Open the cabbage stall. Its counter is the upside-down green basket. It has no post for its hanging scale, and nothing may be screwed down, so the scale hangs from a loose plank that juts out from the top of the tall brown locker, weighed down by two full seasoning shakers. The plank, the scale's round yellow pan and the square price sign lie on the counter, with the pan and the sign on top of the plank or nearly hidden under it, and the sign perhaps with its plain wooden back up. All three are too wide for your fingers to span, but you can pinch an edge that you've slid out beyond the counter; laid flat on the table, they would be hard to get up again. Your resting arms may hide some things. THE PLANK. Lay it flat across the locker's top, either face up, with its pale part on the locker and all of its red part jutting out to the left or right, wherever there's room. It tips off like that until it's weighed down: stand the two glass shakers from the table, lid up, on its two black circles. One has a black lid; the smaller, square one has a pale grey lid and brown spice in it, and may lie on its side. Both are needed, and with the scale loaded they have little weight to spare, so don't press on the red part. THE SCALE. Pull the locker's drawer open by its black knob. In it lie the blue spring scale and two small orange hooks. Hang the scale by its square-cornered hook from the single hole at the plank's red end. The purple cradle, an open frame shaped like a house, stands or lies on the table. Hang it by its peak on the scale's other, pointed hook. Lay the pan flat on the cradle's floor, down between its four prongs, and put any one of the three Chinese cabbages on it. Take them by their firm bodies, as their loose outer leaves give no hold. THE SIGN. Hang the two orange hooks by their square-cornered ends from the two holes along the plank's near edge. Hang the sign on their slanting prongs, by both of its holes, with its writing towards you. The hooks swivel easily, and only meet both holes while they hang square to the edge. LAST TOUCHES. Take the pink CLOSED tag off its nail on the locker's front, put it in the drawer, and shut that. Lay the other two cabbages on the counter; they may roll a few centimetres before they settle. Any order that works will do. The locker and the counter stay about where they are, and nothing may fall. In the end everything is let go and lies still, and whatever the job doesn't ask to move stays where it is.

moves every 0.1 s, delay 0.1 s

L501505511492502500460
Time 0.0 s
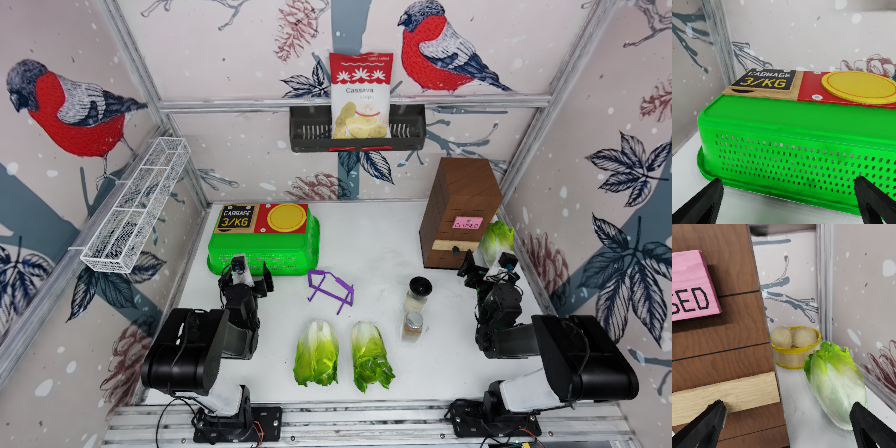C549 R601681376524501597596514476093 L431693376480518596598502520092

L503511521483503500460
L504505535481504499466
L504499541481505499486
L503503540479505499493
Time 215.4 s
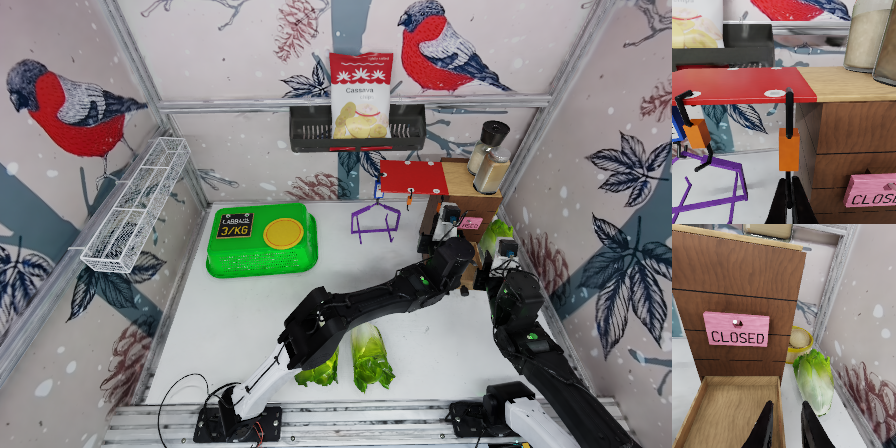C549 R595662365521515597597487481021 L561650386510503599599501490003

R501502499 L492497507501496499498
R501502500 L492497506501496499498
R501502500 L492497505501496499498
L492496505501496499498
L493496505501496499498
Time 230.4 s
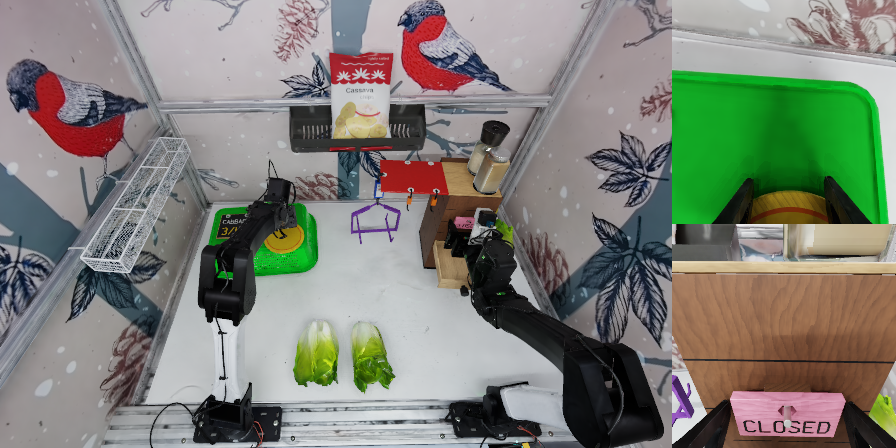C549 R585660389507506600600500493084 L451694423491579561599499516049

L501487480493501502500
R500502500 L501482484495501502500
R500502500 L501478488497501502500
R500502500 L501475492
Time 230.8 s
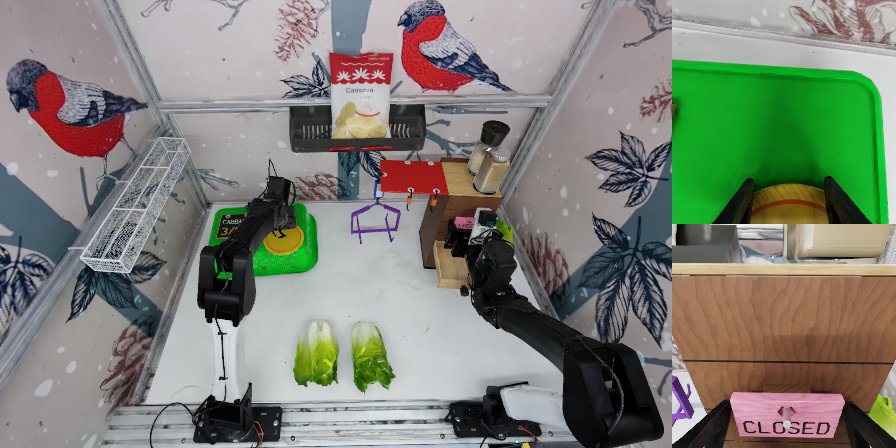C549 R585660389507506600600500493084 L450693420491582557599500516049

L501474495
L501476496501500501500
L501479495
L500481495
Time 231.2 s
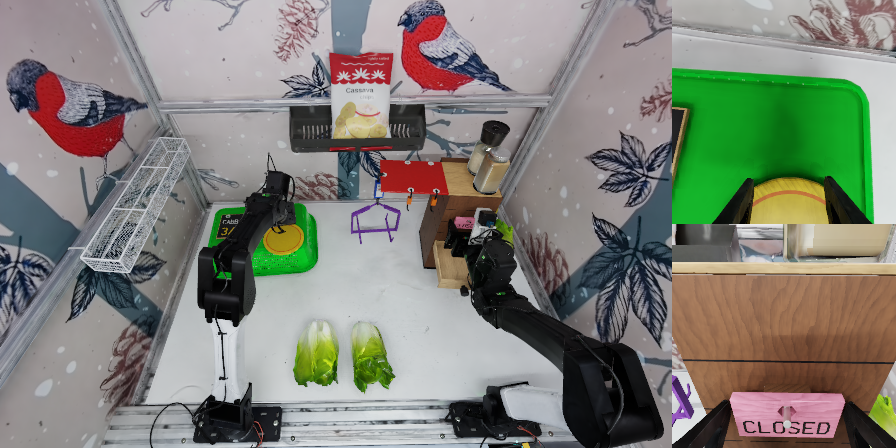C549 R585660389507506600600500493084 L450688421491581557599500516049

L500481496
L500483496
L501489495
L501495493
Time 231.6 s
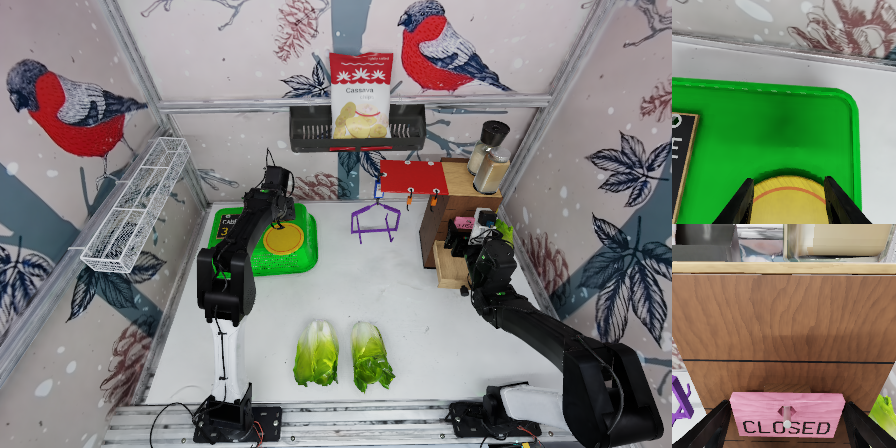C549 R585660389507506600600500493084 L450684422491581558599500516049

L501496493
L501496494
L500495496
L500494497
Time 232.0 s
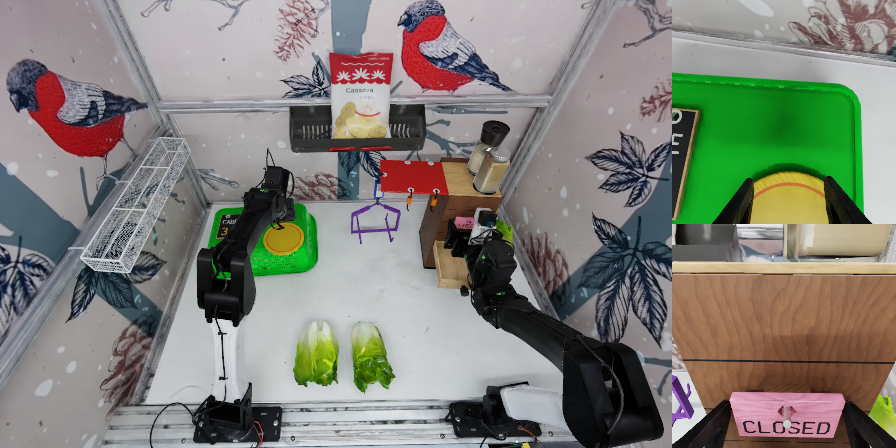C549 R585660389507506600600500493084 L450685420491582556599500516049

L500493498
L500493499
L501493500
L500493500
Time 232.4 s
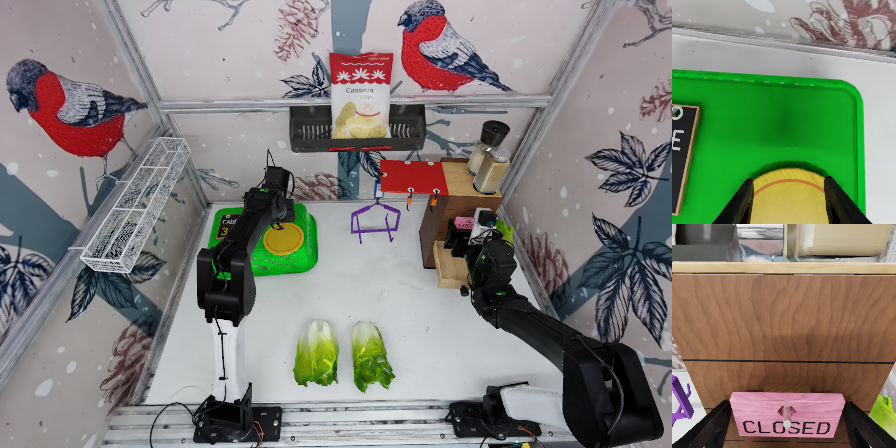C549 R585660389507506600600500493084 L450685420490582556599501516049

L500496501
hold
hold
hold
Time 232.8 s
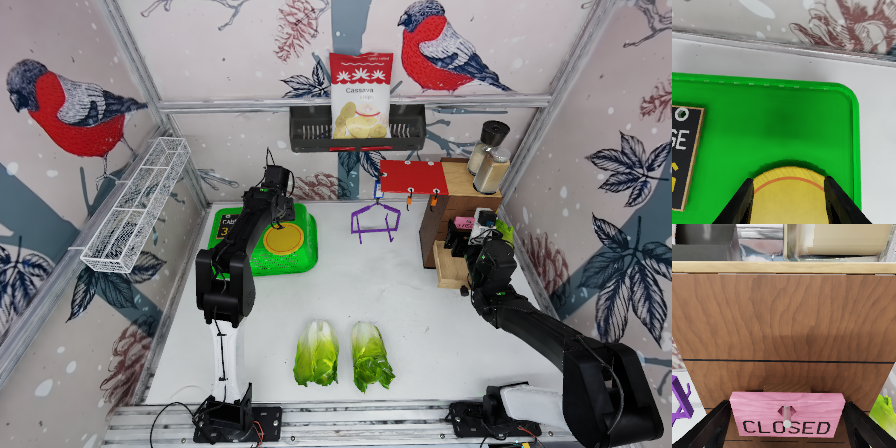C549 R585660389507507600600500493084 L450683420490582557599501516049

R500501500500500500495 L501497497505506505495
R500500500500500500495 L502494494508511511495
R500500500500500500490 L503494485509516516490
R500500499500500500490 L503491483511518519490
R500500499500500500490 L502493480511519521490
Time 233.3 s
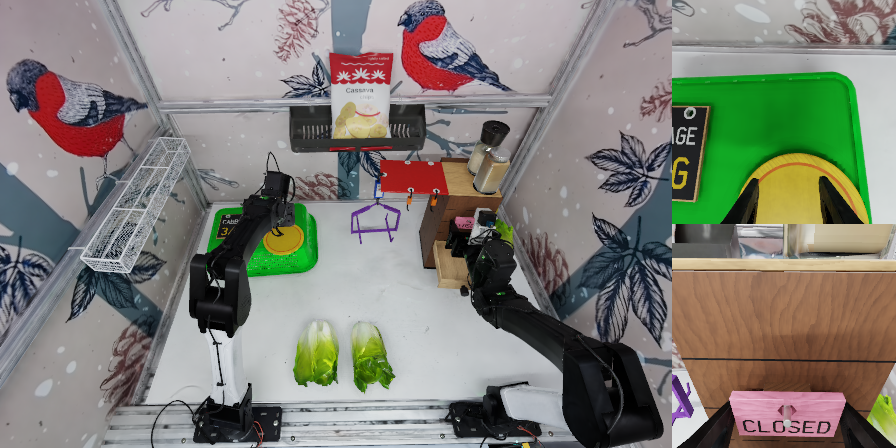C549 R585660389507507600600500493071 L451682413488576564599514502035

R500501499499500500490 L501496479510519522491
R500501498499500500490 L501497480510518523494
R499501496498500500490 L502498481510518523500
R499500490498500500495 L502498481510517523500
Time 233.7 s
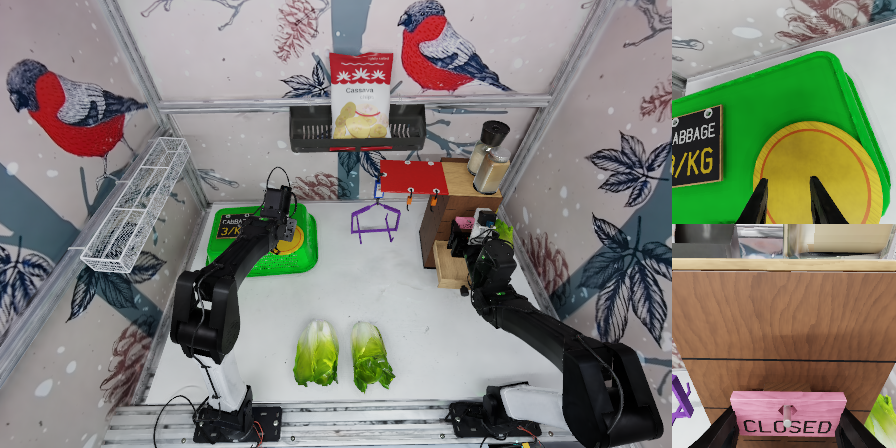C549 R585660389507507600600500493067 L452681404486569571594532488028

R499499484497500499495 L502498482509516522500
R498501477495500499495 L503497483509515522500
R497504474494500500505 L504498483509514522500
R497513472488499500500 L505500482510514522500
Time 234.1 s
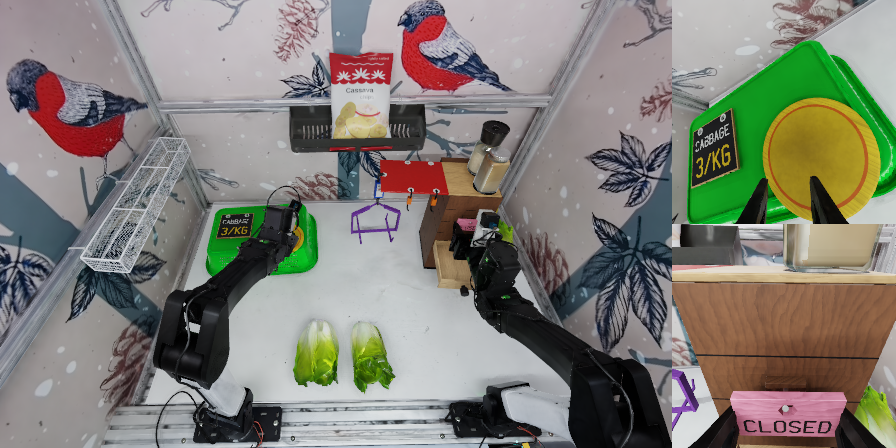C549 R584658384506508599600500494067 L453680396484560578582553476028

R498521472483499500500 L505502482510513522500
R500527475477499501500 L504502484510512522500
R500530478473500502500 L504502487511512522500
R500525482472500503500 L505502489512511522500
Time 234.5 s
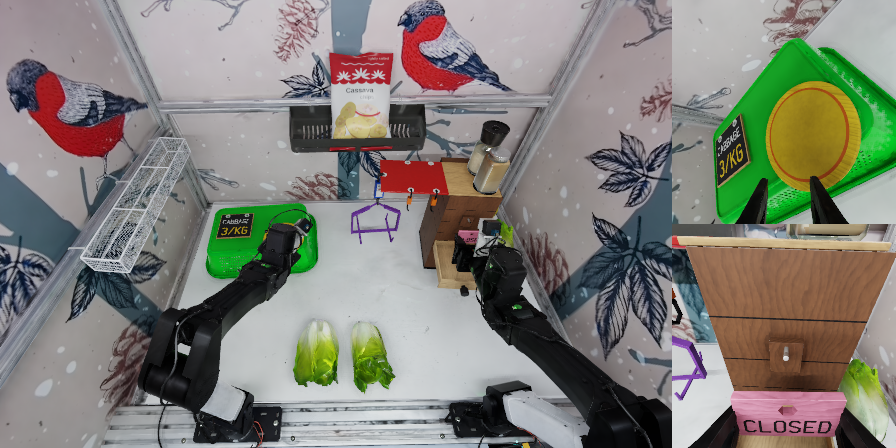C549 R585665376506530595600498494067 L455682388484549586562573471028

R499520482472500503500 L505504489512510522500
R499519482473501503500 L505504490512509522500
R498521482472501503500 L504503491513508522500
R498524483472501504500 L503501492514507522500
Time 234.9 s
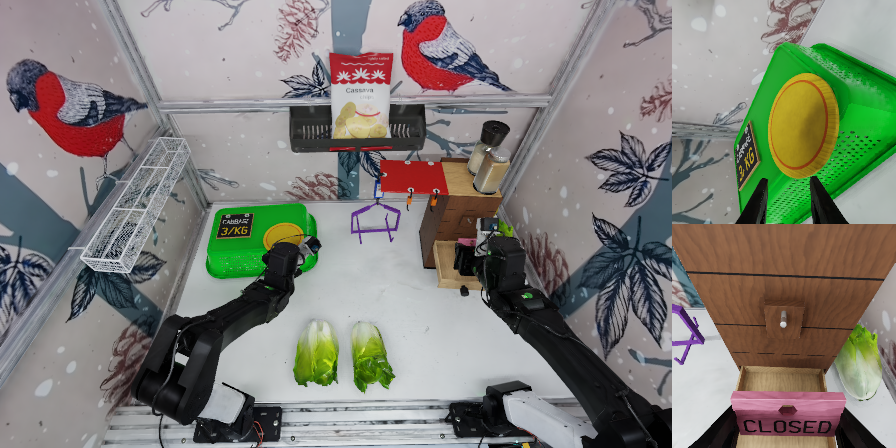C549 R585668373506553585600498494067 L456685384483537591541587472028

R498523483472501504500 L503499493515506522500
R498519486477502504500 L503503494514505522500
R498514490481502503500 L502510494512504522500
R499513495488502503500 L502522493508503522500
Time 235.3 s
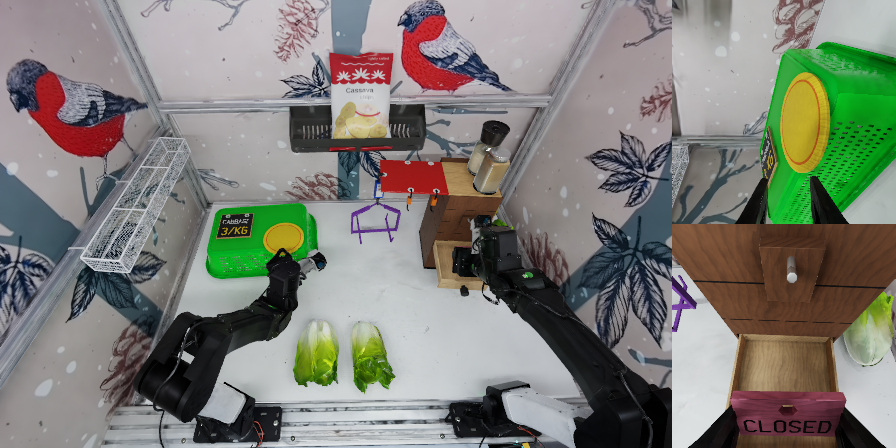C549 R584674370505571571600499494067 L458688381482524596519596480028

R499511499494501503500 L501525493505503520500
R499507501498501502500 L501519495504502515500
R499510501 L499507497504501509500
R499515501 L499500498504500504500
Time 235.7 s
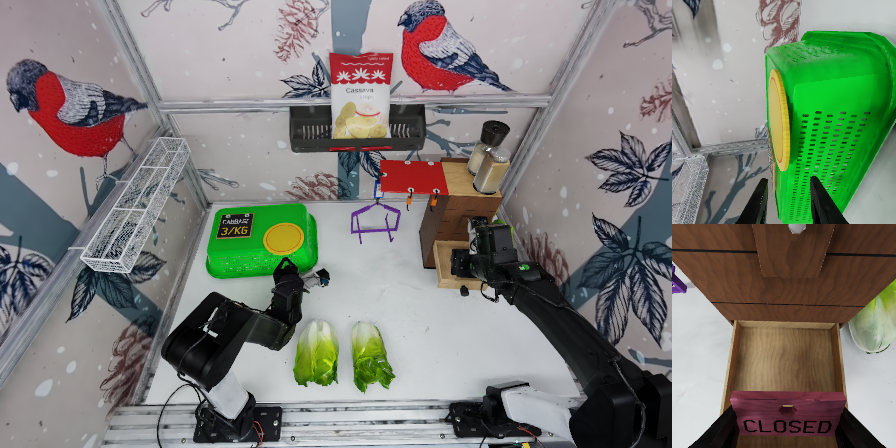C549 R584676370505573568600499494067 L458694380481520596504598481028

R499516501 L499501498
R499514501 L499507497
R499509502 L499509497
R499508502 L500510497
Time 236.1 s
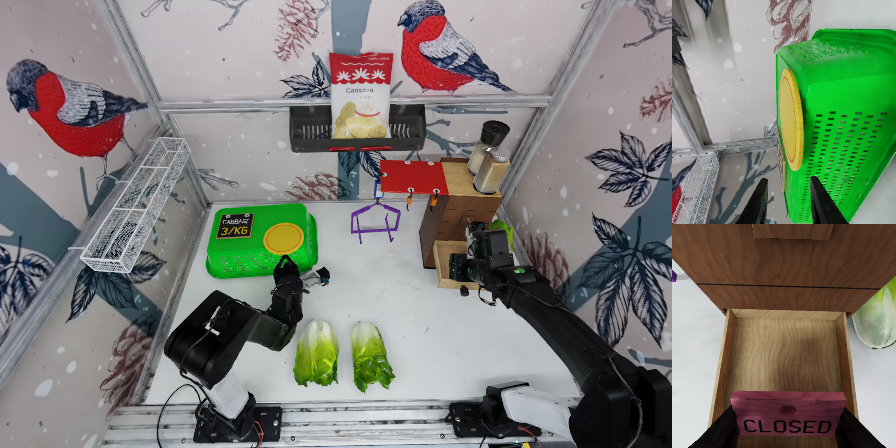C549 R584682370505574567600499494067 L458691381480516597503599485028

R499508501501501501500 L500511497
R500508501 L500508497
R500508500 L500504499
R500507500
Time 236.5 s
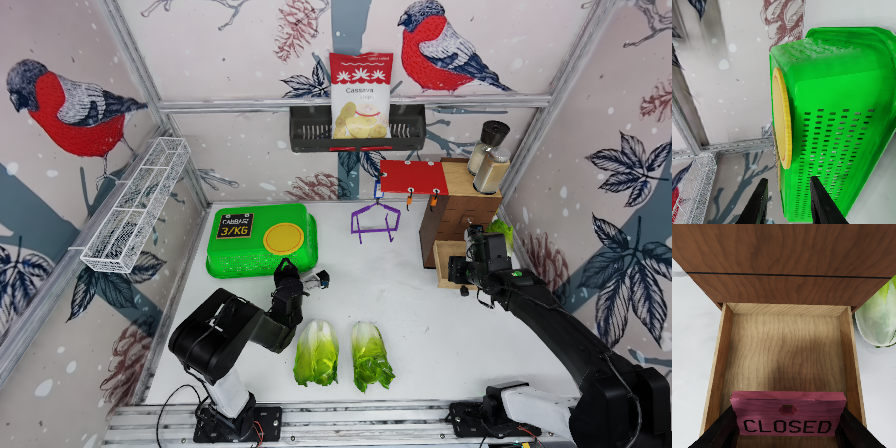C549 R584684369505574567600499494067 L458694380480517597502599483028

R500504501
R500501502
hold
hold
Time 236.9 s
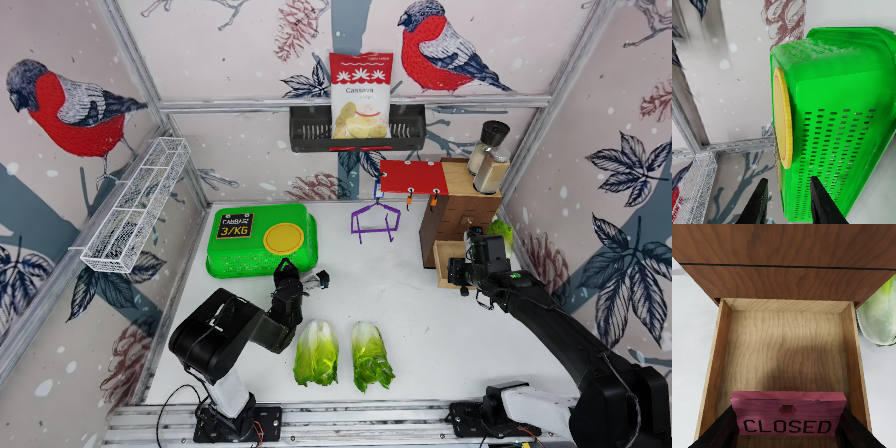C549 R584685369505574567600499494067 L458694380480517597502599483028

hold
hold
hold
hold
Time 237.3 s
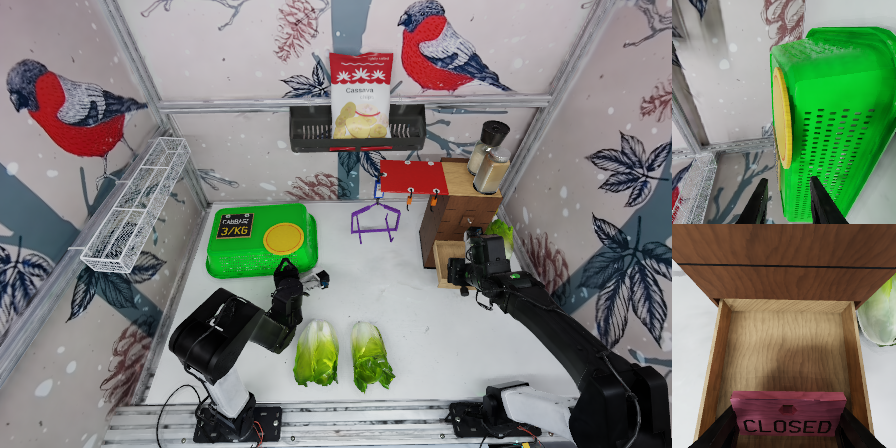C549 R584685370505574567600500493067 L458694380480517597502599483028

hold
hold
hold
R500500500499500500514 L499502513500501500500
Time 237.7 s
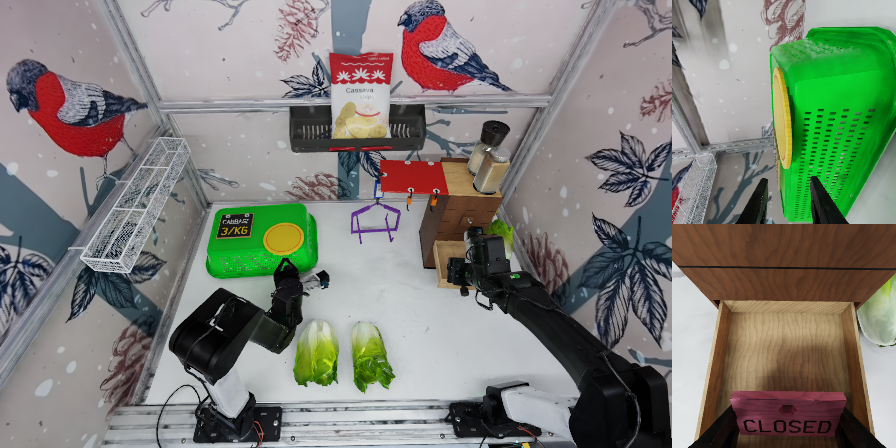C549 R584685370505574567600500493067 L458694380480517597502599483028

R500500500499500500512 L497504526500502500500
R500500500499500500507 L496503532
L495497530503501499500
R500500497498500500500 L498493524504501498500
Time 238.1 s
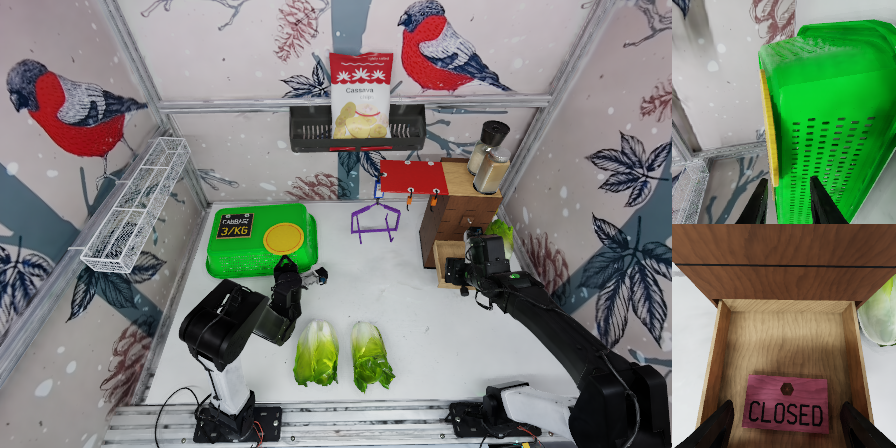C549 R584686370505574567600500493079 L456698387481519596502598481028

R501500494496500500500 L499493520503500499500
R500489490496500500500 L499492515503500499500
R499476487496500499500 L500493509
R498461487501500499500 L499495505
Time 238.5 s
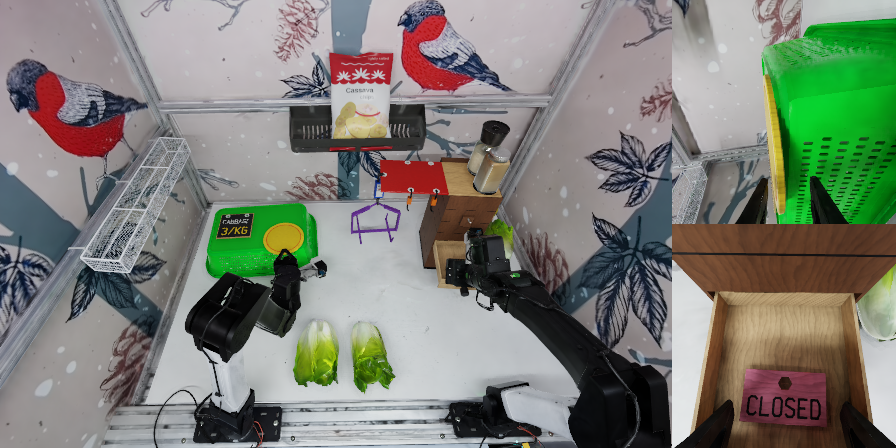C549 R584683368505577564600499492079 L455697391481518596502598482028

R498451488506501499500 L500495504
R498462489506501499500 L500495504
R497483479510500498500 L499494504
R495501468515500498500 L499495504
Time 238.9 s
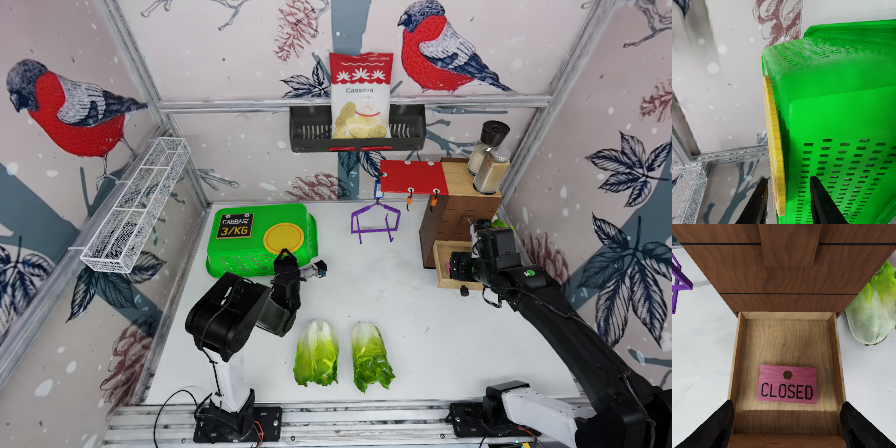C549 R583673365505572569600501492079 L456697391481518596502598482028

R495506469514500498500 L499495503
R499509475514501499500 L500497502
R502511483515503499500
R501522479514502499500
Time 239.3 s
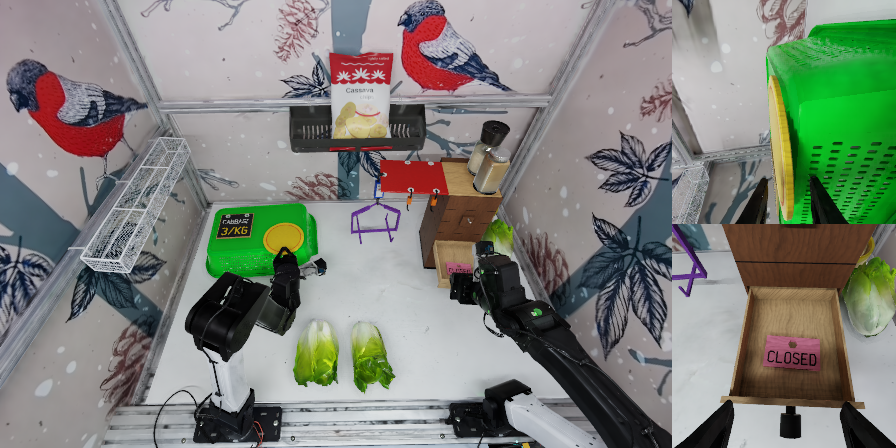C549 R581680354504564577600500495079 L455696392481517597503599483028

R501519487513502500500
R502510500512502501500
R502496519512502501500
R501488531512501501500
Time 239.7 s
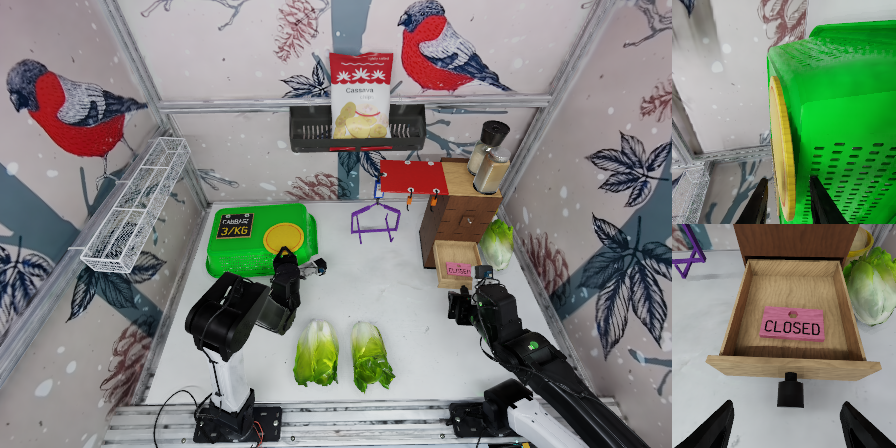C549 R581687350503557582600501495079 L455696392481517597503599483028

R501478542517501501500
R500474547522499500500
R497474537522498500500
R498470539526498500500
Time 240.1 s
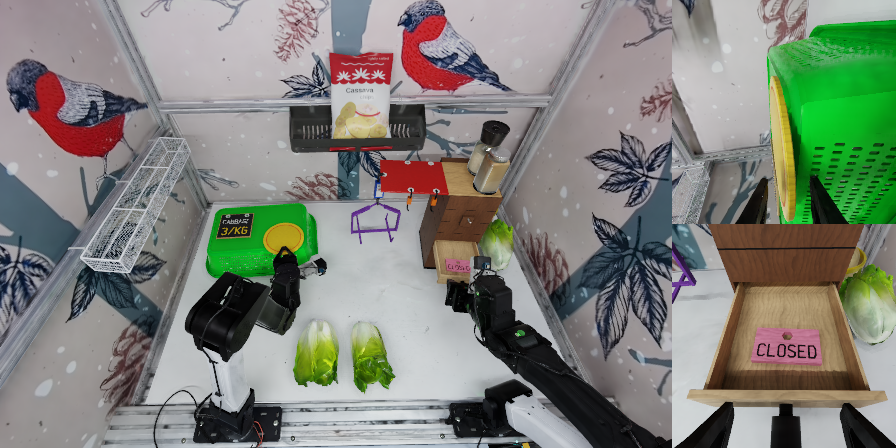C549 R583687361506549587600502492079 L455696392481517597503599483028

R499468542530498499500
R501468546532498499500
R501467548534498499500
R501474544531498498500
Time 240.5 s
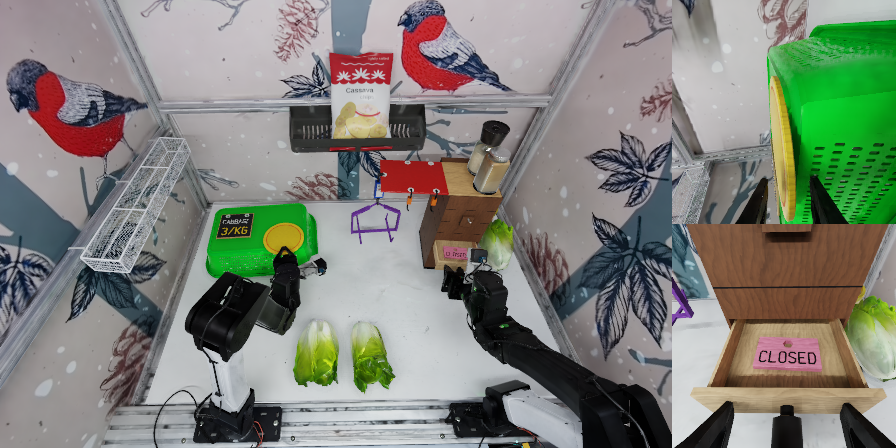C549 R584688373507533594600502492079 L455696392481517597503599483028

R501477541529499498500
R500482533521499498500
R501485525515499498500
R500478522513499498500
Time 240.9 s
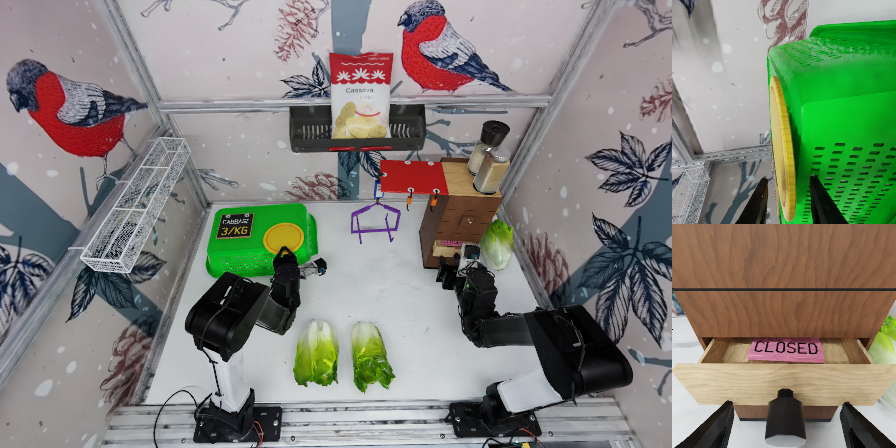C549 R585693384507522597600501492079 L455696392481517597503599483028

R500477523511499499500
R500479522510499499500
R500482521509499499500
R500483516508499499500
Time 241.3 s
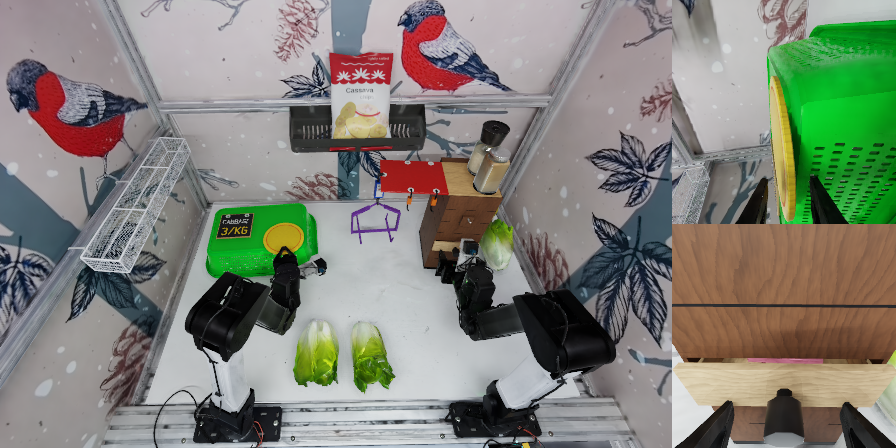C549 R585692388507518598600500492079 L455696392481517597503599483028

R499484512507500499500
R499484511506500499500
R499484511506500499500
R498490498500500499500
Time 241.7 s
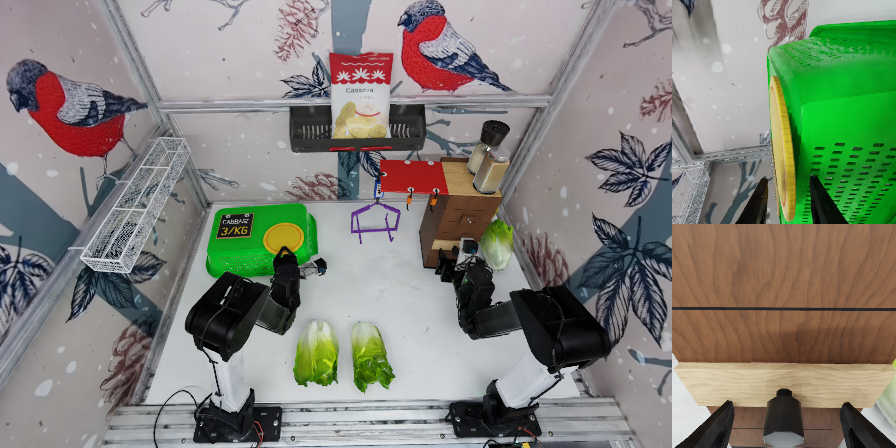C549 R585692389507518598600500492079 L455696392481517597503599483028

R497496488495500499500
R497500481491500499500
R498504480490500499500
R497508480491500500500
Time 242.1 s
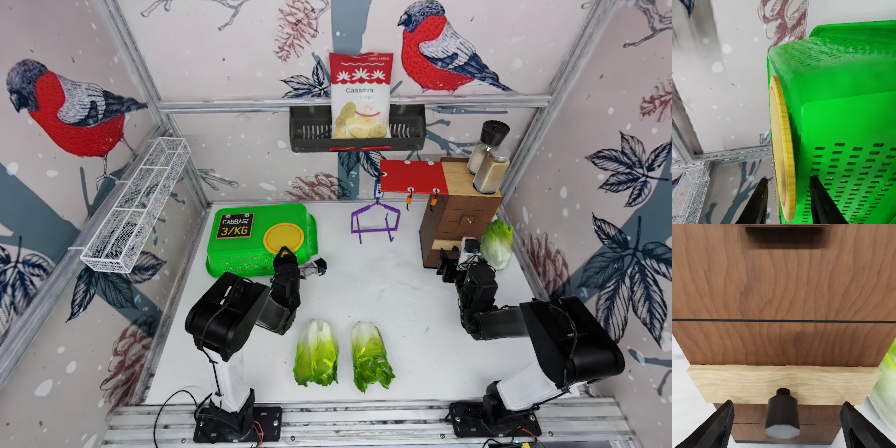C549 R585689385507520598600500493079 L455696392481517597503599483028

R497508481492500500500
R497503482494500500500
R498498485497501500500
R498497488
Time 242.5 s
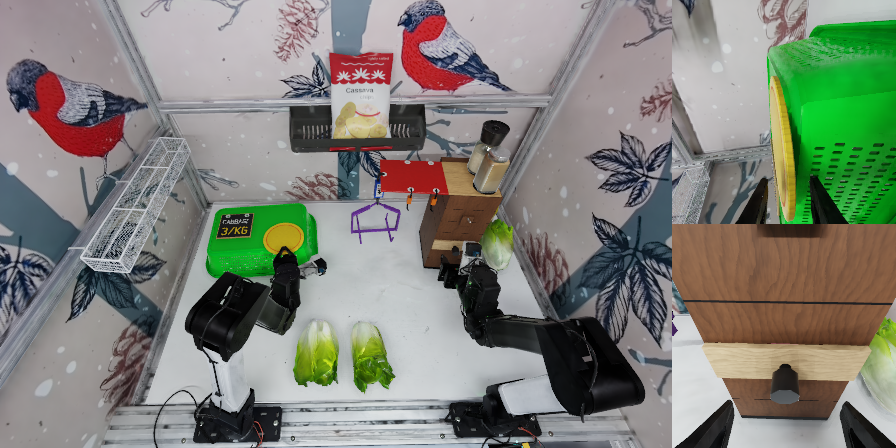C549 R584689380506525596600500493079 L455696392481517597503599483028

R498500488
R498500488497500500500
R499497489
R499498491
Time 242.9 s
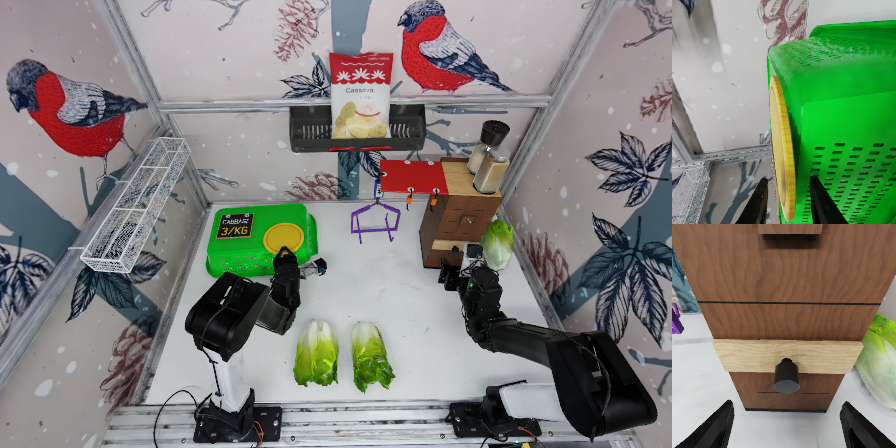C549 R584688378506527596600500493079 L455696392481517597503599483028

R499501493
R498504495
R498503496
R498501496
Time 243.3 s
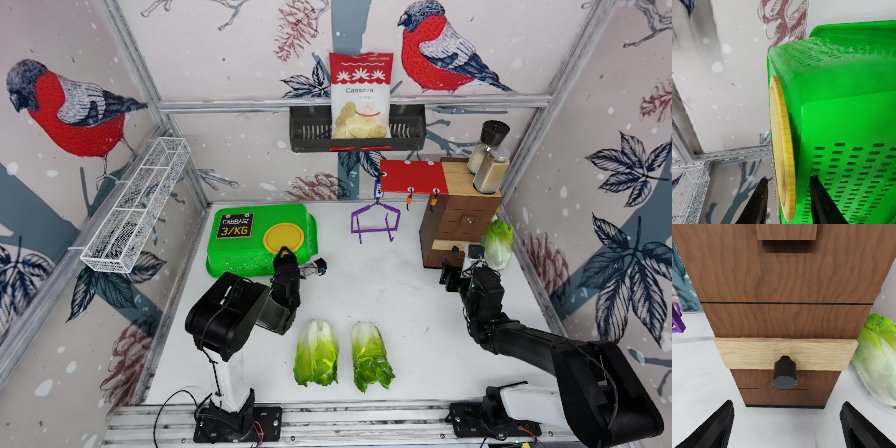C549 R584688377506528596600500493079 L455696392481517597503599483028

R498500497
R499499497
R500499499
R501499499
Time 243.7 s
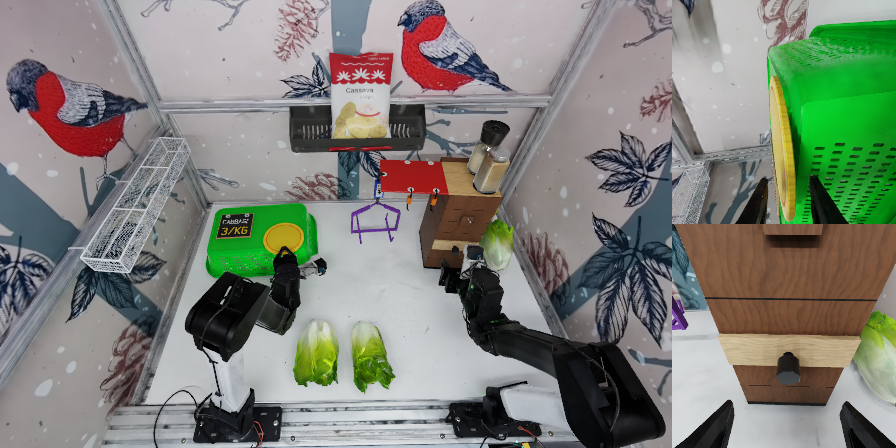C549 R584688376506528596600500493079 L455696392481517597503599483028

hold
hold
hold
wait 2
R507487498501502499500 L500500500500500500471
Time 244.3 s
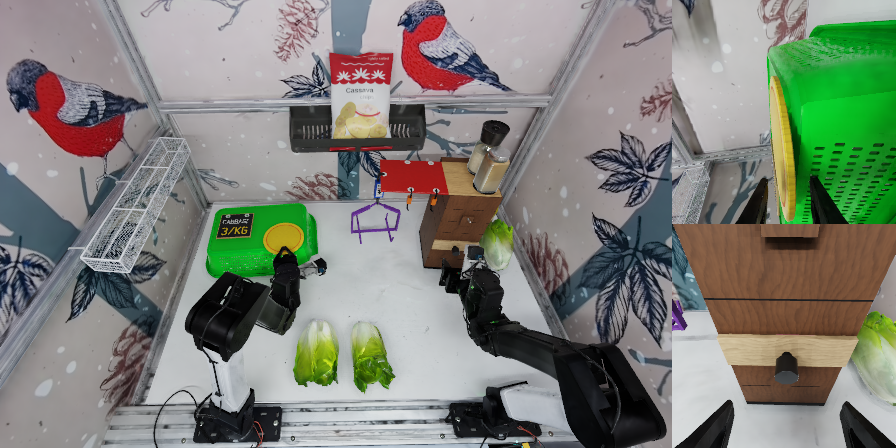C549 R584688376507528596600500493079 L455696392481517597503599483028

R514474495503504498500 L500500500500500500471
R516471496503504497500 L500500500500500500490
R511465499506503497500 L499507498497500501495
R505462502506502497500 L499510497496500502500
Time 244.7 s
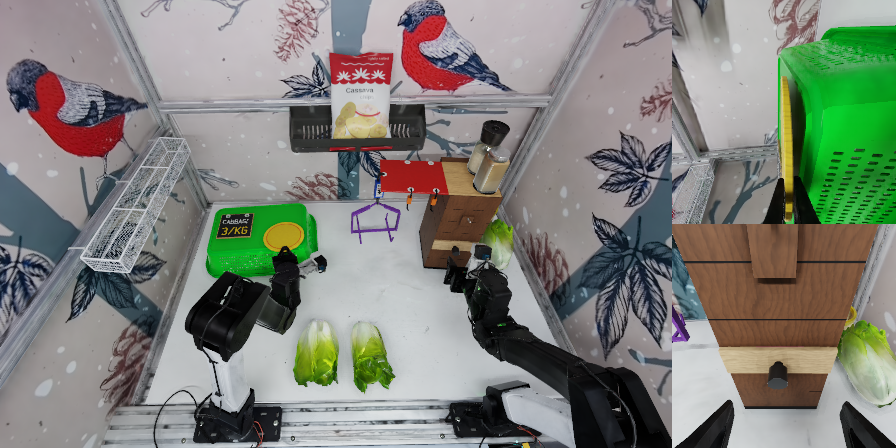C549 R586681374509524597600500490079 L456693393481513597504599487005

R500455503508500497500 L499511497495500502500
R496448503511499498500 L500510496495500502496
R491447503512498498500 L500510494494500502496
R487450502511497498500 L501509493493500503496
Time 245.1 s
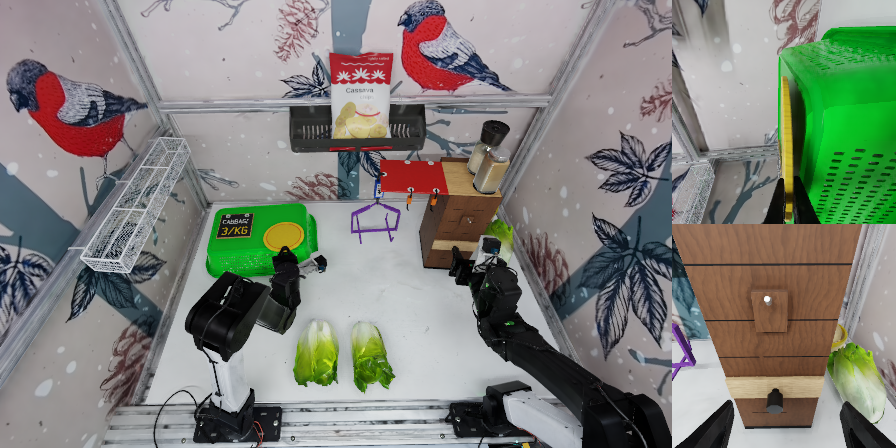C549 R585666374508513599600501492079 L456693393481513597504599487004

R492464502508498498500 L501500491492500503496
R497476502505499498500 L501492488492500503496
R501487503 L502483484493499502496
R500489503 L506475482495498501496
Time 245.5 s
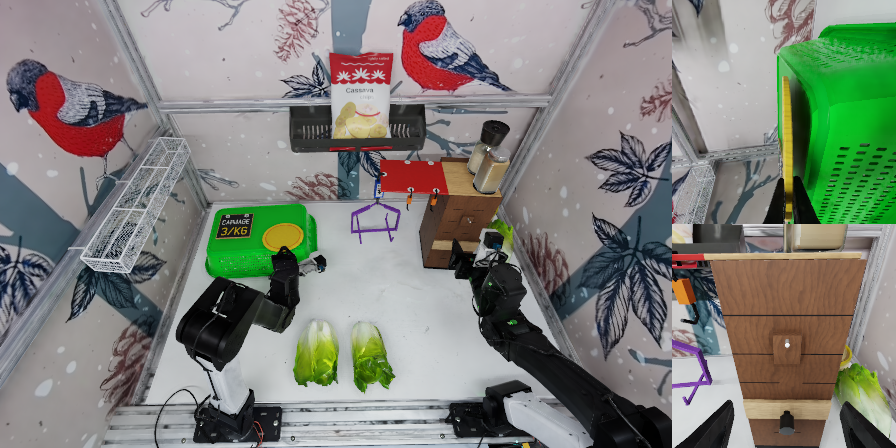C549 R583661373507509599600501493079 L455691391481519596502598481004

R500489503 L517475478497499499496
R501488503 L526474476
R501489503 L527475479503499496496
R501493502 L529476481504499496496
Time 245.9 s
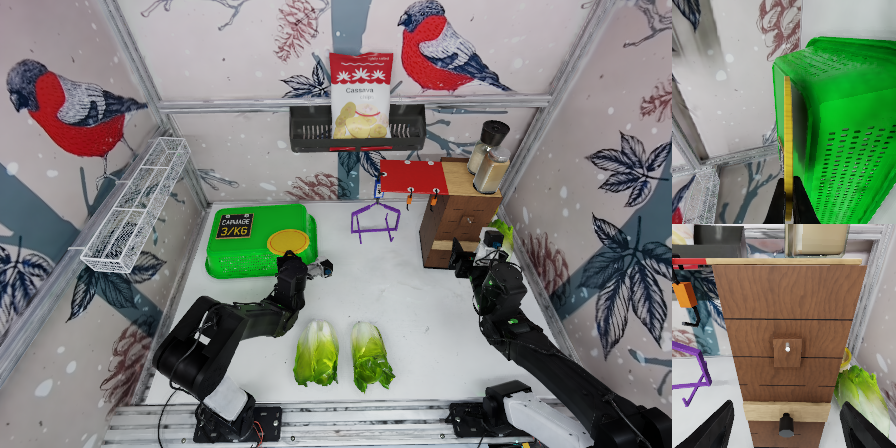C549 R583659374507507599600500493079 L464688383484526595498596474004

R500498501 L530474483506499495496
R499501501 L535471483507500494496
L525472489507499493496
L524472490508498492496
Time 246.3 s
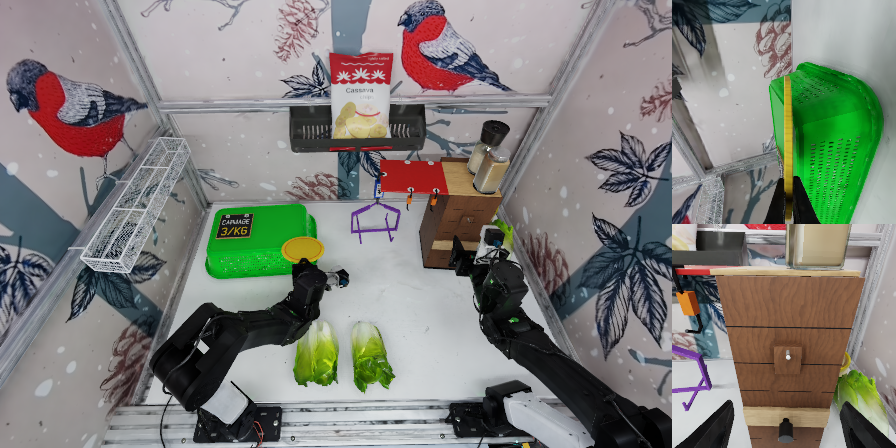C549 R583658374507507600600500493079 L475688376488528595495596471004

L528472489508498492496
L536471487508499492496
L530473491508500492496
L527479492507498493496
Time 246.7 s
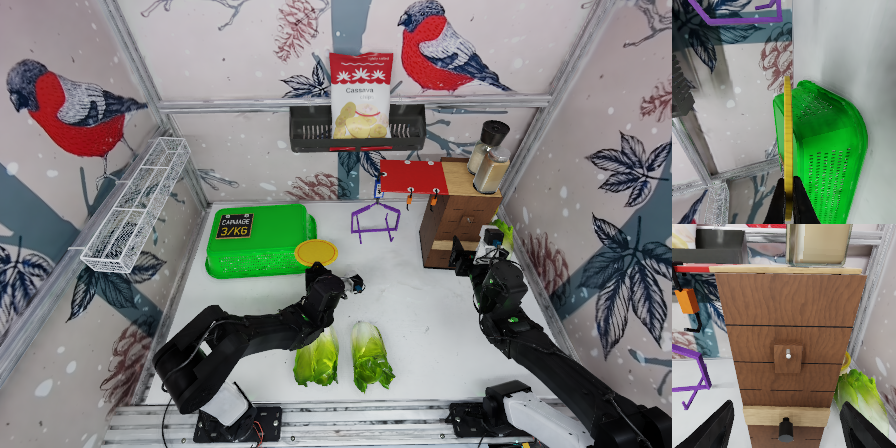C549 R583659374507507600600500493079 L486684372492526596496596474004

L529485490506498494496
L537486487506498495496
L530483490506499494496
L528482491507498493496
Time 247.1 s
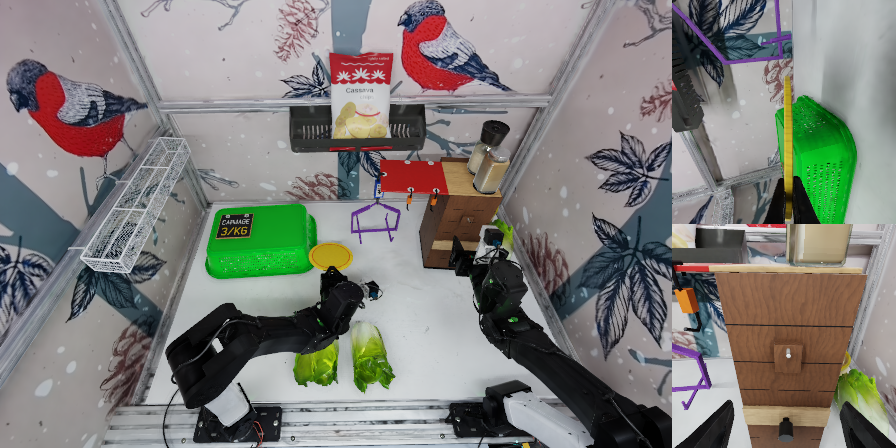C549 R583659374507507599600500493079 L496685368495526596494596474004

L530483491507497493496
L538485489507497493496
L531485490506498493496
L529485492506497493496
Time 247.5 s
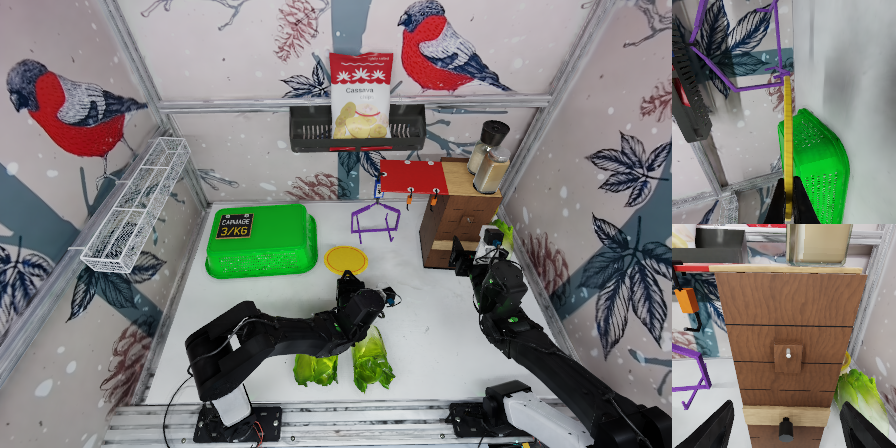C549 R583659374507507599600500493079 L507685364497524597494597476004

L531486493507496493496
L540488492507496493496
L531488492506497493496
L530488494506497493496
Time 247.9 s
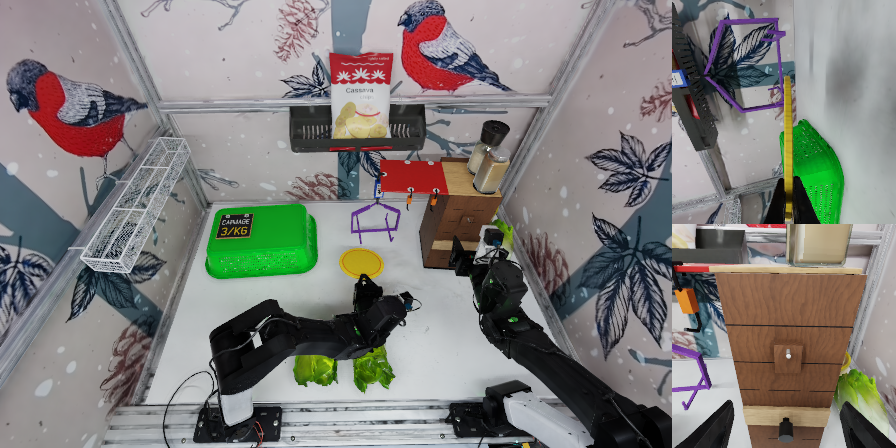C549 R583659374507507600600500493079 L518686362497522597493597477004

L528487497506496493496
L530488499506496493496
L525488504505496493496
L517487509505496493496
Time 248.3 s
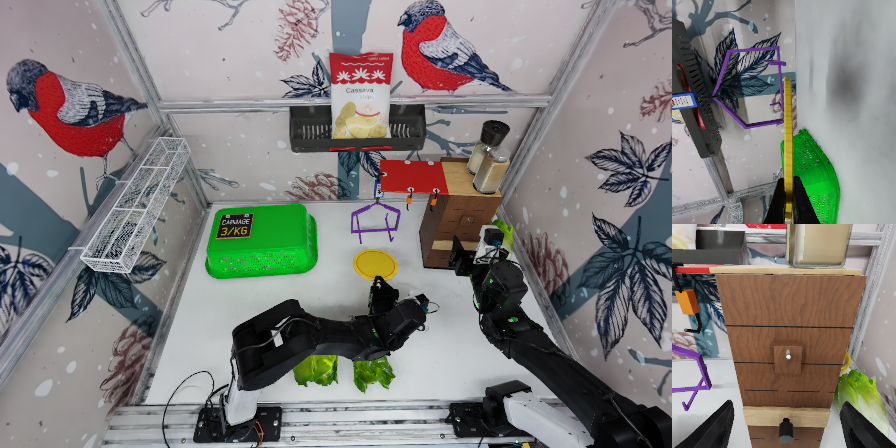C549 R583659374507507600600500493079 L527687362496521598494598479004

L511486514505495493496
L507486511505496493496
L502487512505496494496
L501486511504496494496
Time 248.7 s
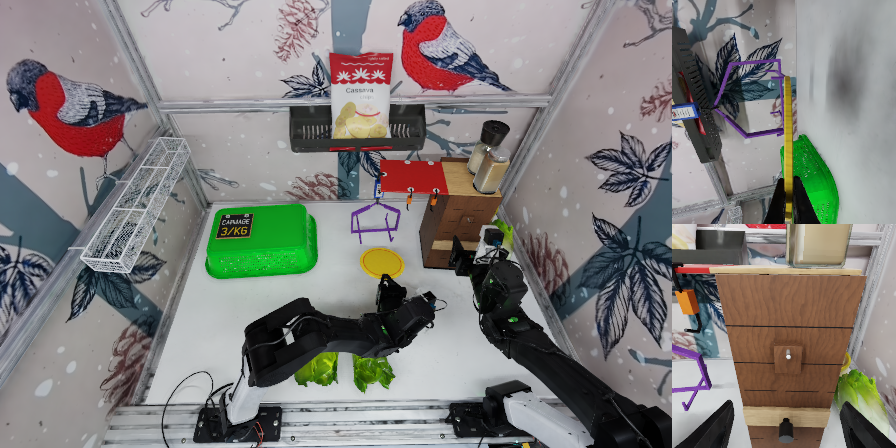C549 R583659374507507600600500493079 L528688365495521598495598479004

L502485512504497494496
L503485512504497493496
L503487512504498494496
L504488511504499494496
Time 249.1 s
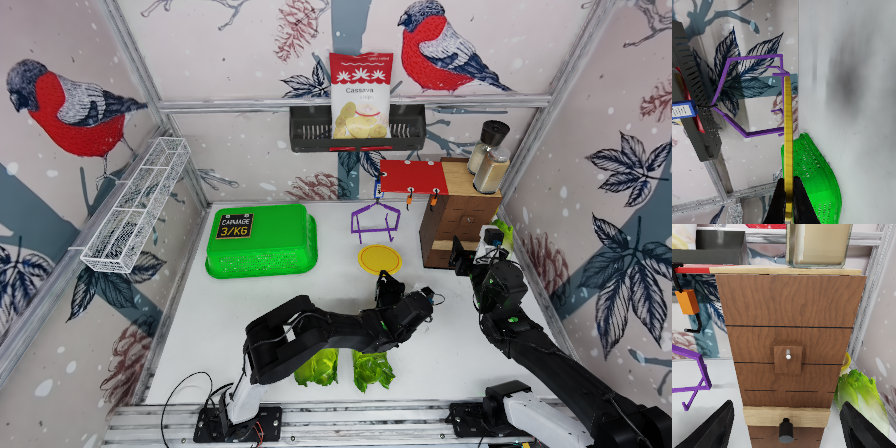C549 R583659374507507600600500493079 L527687368493520598495598479004

L505488509504499494496
L506486506504499493496
L507485504504500493496
L507485503504500493496
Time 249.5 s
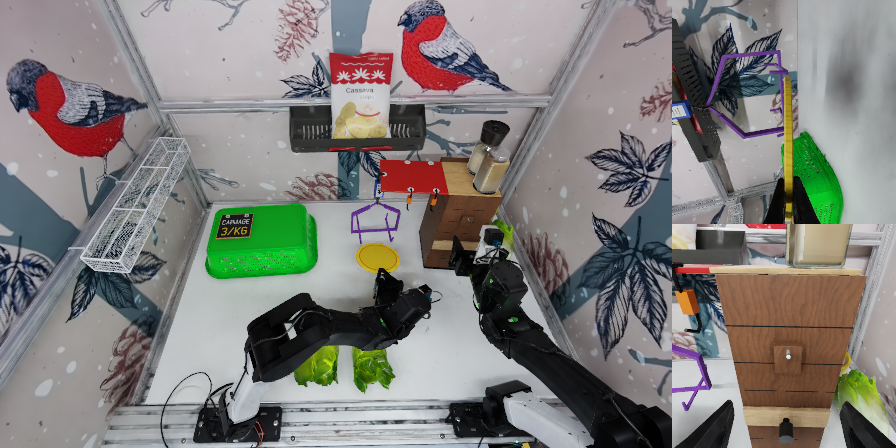C549 R583659374507507600600500493079 L527688369492520598494598479004

L507485503504500493496
L506485503504500493496
L506487503504500493496
L504490502503499495496
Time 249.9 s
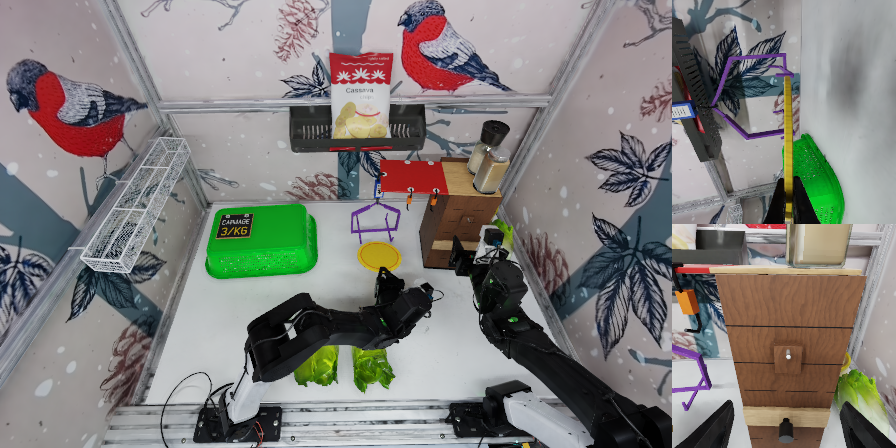C549 R583659374507507600600500493079 L528686370493518598498598481004

L502494501502499497496
L500497500
hold
L498502499
